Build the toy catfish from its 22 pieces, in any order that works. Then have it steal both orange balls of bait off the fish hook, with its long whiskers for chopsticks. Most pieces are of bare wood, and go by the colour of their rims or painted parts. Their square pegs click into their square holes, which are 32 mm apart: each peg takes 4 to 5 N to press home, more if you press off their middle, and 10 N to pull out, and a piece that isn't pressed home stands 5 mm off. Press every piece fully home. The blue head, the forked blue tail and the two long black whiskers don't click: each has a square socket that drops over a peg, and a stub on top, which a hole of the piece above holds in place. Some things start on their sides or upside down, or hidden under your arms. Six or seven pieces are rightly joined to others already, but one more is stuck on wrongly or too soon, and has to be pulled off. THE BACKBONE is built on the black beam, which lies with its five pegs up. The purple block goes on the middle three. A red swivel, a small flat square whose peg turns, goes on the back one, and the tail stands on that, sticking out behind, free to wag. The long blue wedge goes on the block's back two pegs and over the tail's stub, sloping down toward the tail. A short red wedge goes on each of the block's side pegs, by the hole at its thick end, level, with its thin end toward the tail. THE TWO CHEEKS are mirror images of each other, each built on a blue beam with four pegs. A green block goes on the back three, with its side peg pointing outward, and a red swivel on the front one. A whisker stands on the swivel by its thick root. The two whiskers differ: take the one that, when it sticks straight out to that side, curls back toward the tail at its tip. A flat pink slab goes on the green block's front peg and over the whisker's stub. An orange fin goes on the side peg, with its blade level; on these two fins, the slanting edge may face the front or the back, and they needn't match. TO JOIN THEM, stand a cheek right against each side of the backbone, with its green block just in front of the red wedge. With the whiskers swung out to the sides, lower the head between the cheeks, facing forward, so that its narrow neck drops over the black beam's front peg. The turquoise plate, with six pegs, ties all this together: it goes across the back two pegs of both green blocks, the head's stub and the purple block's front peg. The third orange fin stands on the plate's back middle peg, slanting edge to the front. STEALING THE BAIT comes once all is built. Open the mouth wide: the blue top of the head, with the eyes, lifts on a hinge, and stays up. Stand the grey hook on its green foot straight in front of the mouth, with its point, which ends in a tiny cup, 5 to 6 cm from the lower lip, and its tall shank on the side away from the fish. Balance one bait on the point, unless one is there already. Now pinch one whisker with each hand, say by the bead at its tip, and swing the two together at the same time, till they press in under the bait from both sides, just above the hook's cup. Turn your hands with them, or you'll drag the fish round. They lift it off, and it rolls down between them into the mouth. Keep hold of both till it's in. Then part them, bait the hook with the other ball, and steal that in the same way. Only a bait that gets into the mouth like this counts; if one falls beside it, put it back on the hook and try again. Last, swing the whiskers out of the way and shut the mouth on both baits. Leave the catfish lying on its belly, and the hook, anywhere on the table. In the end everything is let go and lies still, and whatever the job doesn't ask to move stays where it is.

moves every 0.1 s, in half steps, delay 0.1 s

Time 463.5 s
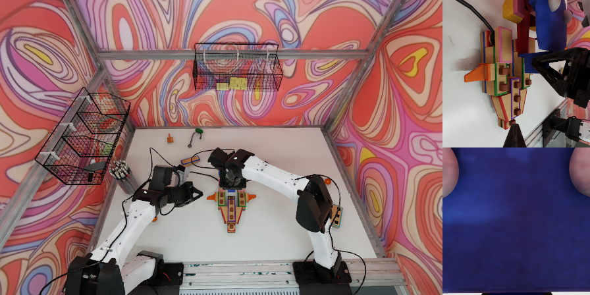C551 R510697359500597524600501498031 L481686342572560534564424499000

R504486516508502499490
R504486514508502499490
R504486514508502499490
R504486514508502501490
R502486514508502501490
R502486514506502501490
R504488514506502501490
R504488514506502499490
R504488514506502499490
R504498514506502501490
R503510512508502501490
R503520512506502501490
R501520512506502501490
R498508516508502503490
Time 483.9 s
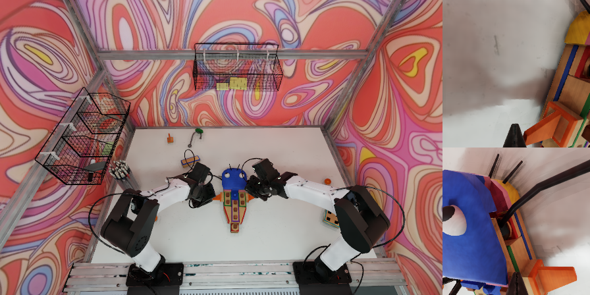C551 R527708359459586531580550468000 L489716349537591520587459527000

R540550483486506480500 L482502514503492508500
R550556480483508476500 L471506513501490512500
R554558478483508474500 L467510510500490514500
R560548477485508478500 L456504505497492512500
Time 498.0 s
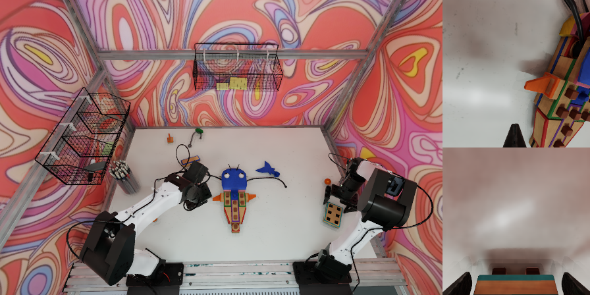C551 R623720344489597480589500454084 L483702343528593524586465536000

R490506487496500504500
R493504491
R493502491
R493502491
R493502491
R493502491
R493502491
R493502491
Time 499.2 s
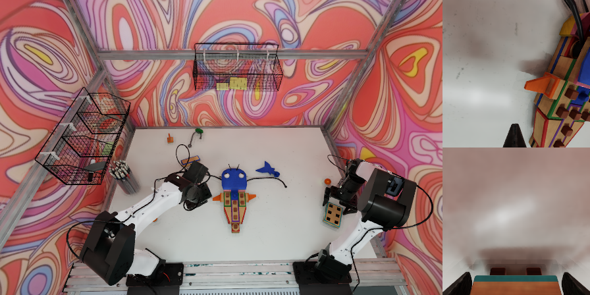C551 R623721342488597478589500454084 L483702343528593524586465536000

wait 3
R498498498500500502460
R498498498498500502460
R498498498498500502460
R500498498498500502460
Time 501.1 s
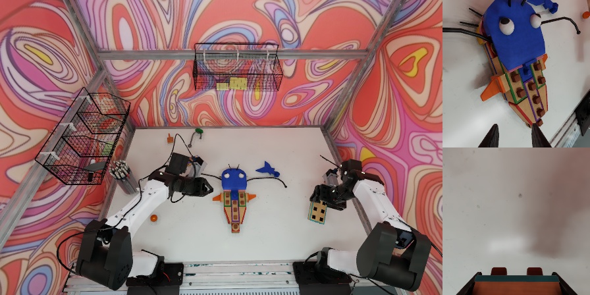C551 R589697343471591530594533492063 L490686348573565522566442452037

R364414556591442534490 L537414524594578463512
R362408556591438536490 L535412524596576463508
R364402556589436536490 L533406522602572462512
R361396552591432538490 L533404520604568462508
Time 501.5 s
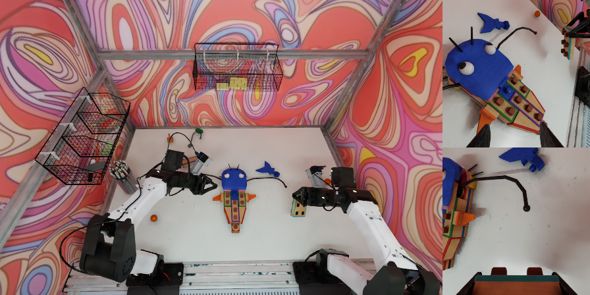C551 R571690346449573545586543528063 L493680351587547516539456419050

R363396552589430538490 L532406518606564459510
R363398550587430540490 L532408516604560460507
R363390548589428540490 L539438509579544469505
R362380542591426540490 L545464503556530475500
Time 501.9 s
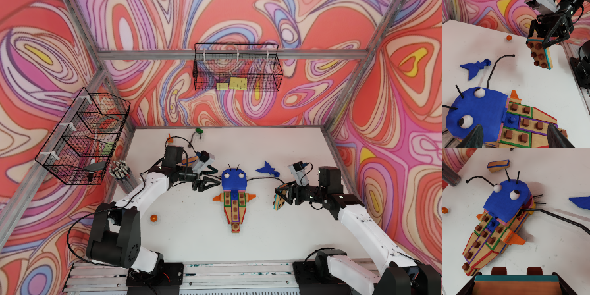C551 R551683350423548541562543566063 L498674354596528507511489401061

R363368536595424541490 L536474498534518484500
R365358532600422543490 L524482495521514489500
R369354529600424545490 L510480499513508492500
R374356521600426545490 L504482500509506493500
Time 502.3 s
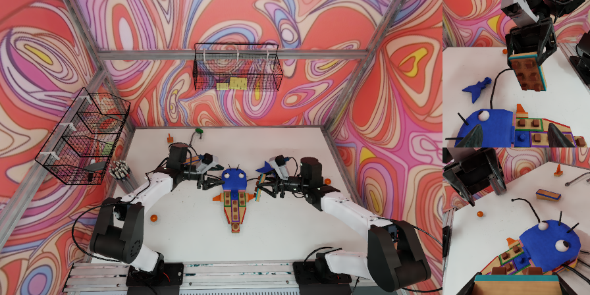C551 R530674355405523520526526593063 L502673355597523504504500400061

R396390506581446537490 L504482498509506493500
R419422497564464527490 L504484498507506493500
R457450491543480519490 L504486496505506495500
R479462494530490513490 L502486496504506496500
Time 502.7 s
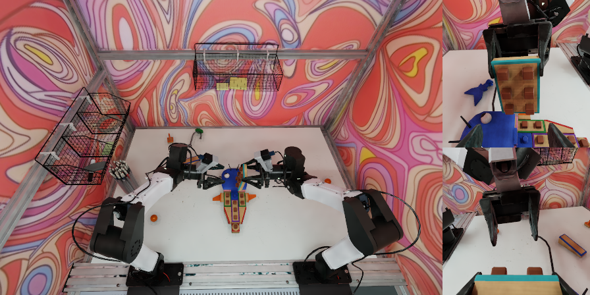C551 R516667355400508501501504600063 L502672355597522505504503400061

R494464501523496511490 L502488496504506496500
R496466500521498510490 L502488496504506496500
R496468500519498508490 L504488496504506496500
R496472500517498508490 L504488496504504496500
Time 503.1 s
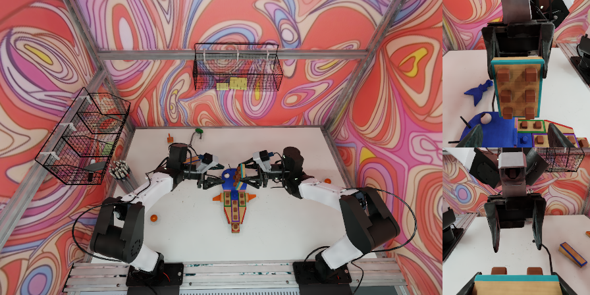C551 R515666355400506500500500600063 L502672355597522504504503400061

R496474500515498506490 L504486496504504496500
R496474500515498506490 L502488496504504496500
R496474500515498506490 L502488496504504496500
R496474500513498507490 L502488496504504496500
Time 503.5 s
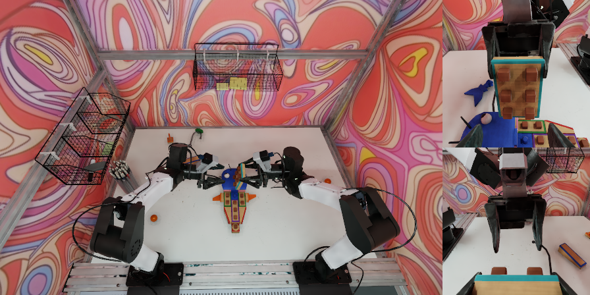C551 R515666355400506500500500600063 L502672355597522505504503400061

R496474500513498507490 L502488496504504496500
R496474500513498507490 L502488496504504496500
R496474500513498507490 L501488494504504496500
R496474500513498507490 L501490494502504496500
R496476500513498507490 L501490494
R496480502511498505490 L502490496
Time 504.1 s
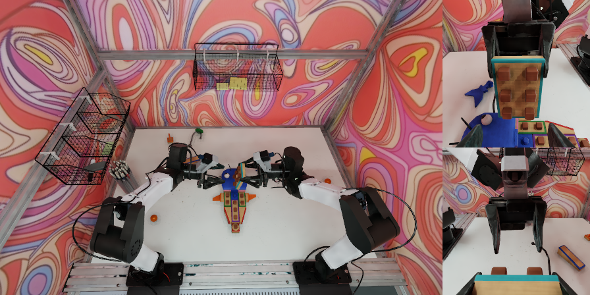C551 R515665355400505499499497600063 L502672355598522504504503400061

R498486502506500503490 L502490496
R498488504 L502490496
R498490502 L502490496
R498492502 L502490496
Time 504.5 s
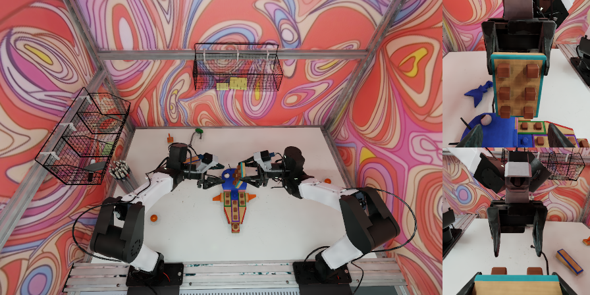C551 R515664355400504499499495600063 L502671355598521504503503400061

R498492502 L502492496
R498492502 L500494498
R498492502 L500494498
R498492504 L500496498
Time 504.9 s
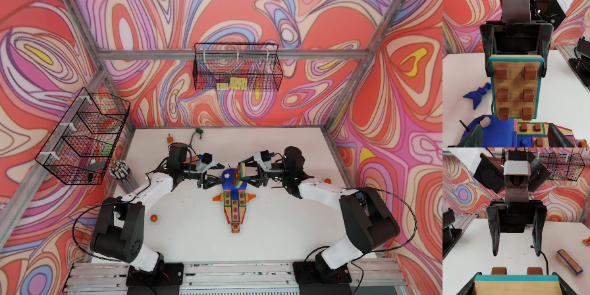C551 R515664355400504499499495600063 L502671354598520503502503400061

R498492502
R498492504
R498494504
R498494504
R500494504
R498494504
R500494504
R500494504
R500496504
R500496504
R500496504
R500496502
R500496504 L518496502504502502500
R500496502 L533496504506502501500
R500496502 L537496508506502501500
R500496502 L536500512
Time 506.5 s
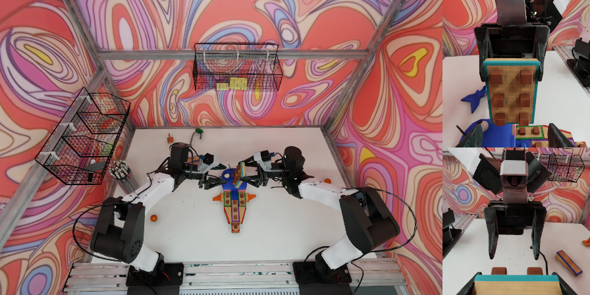C551 R515663355400503499499494600063 L506670353598519500499506400061

R500496502 L528508519502494504500
R500496504 L527512523500494504500
R500496504 L525516523498494504500
R498496502 L519518522498492504500
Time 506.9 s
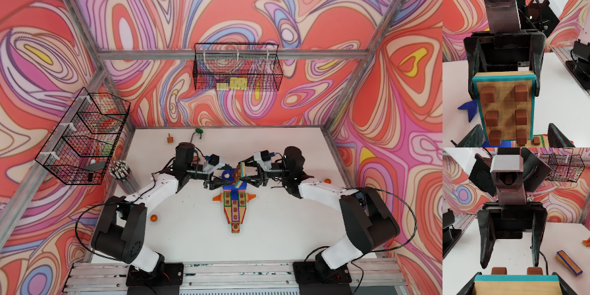C551 R515663355400503499499494600063 L510670352598519499498506400061

R500496502 L519514522500492504500
L519512522500492504500
L520518520498494504500
L516518520498494504500
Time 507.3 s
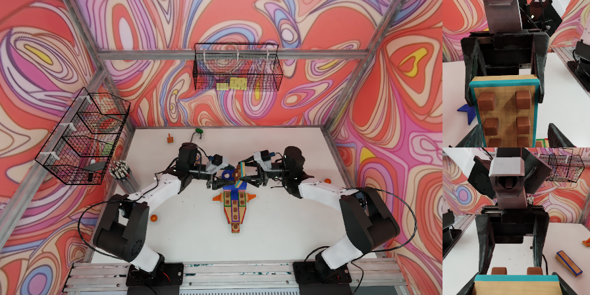C551 R515663355400503499499494600063 L512670353598519500498507400061

L510516519498494504500
L506512517498494504500
L504512520500494502500
L504512518500494502500
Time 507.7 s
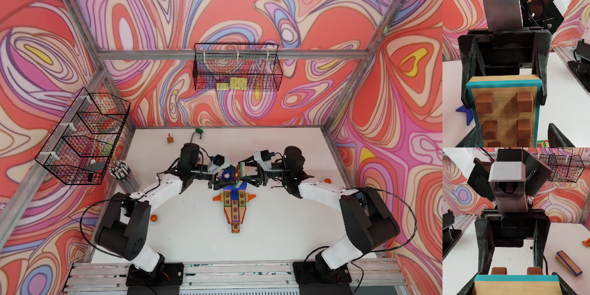C551 R515663355400503499499494600063 L513671353598520500498506400061

L504512518500494504500
L504516516498494504500
L504516516496494504500
L504516516496494504500
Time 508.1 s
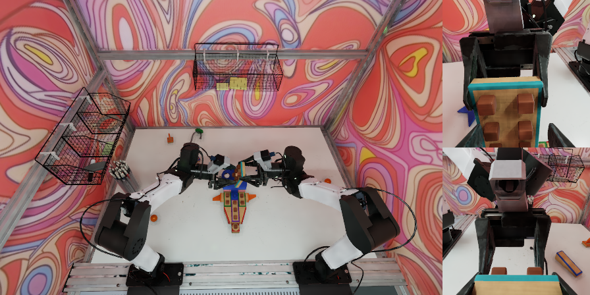C551 R515663355400503499499494600063 L513670353598519500499507400061

L504516516496494504500
L504516516498494504500
L504516516498494504500
L504514514
L503510512
L503510510
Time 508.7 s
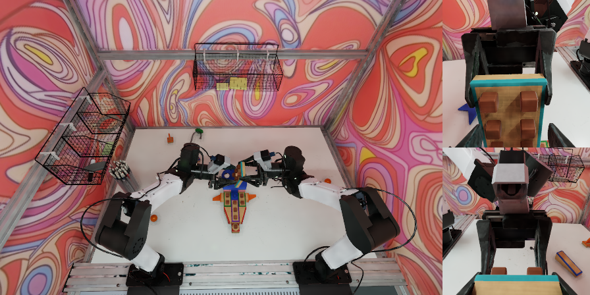C551 R515663355400503499499494600063 L513671354598520501500507400061

L503508508
L503502506
L501500506
L500500504
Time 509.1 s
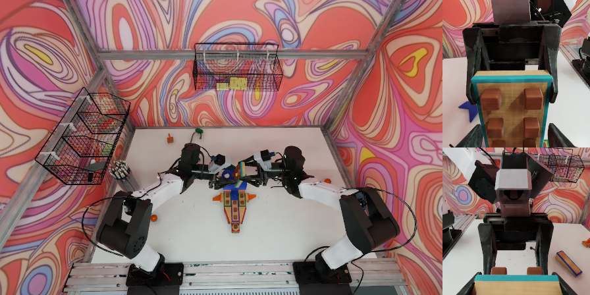C551 R515663355400503499499494600063 L513672355598521502501506400061

L500500504
L500500504
L500500504
L500500504
L500500504
hold
L500498504
L500496502
L500496502
L500494502
L502492502
L504490502500502500500
L504490502
L502492500
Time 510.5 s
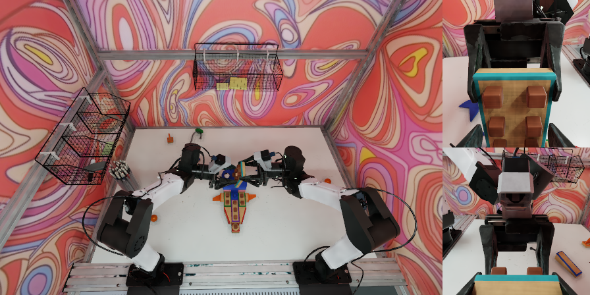C551 R515663355400503499499494600063 L513672355598521503501506400061

L502498496
L502500496
L502500496
L502500496
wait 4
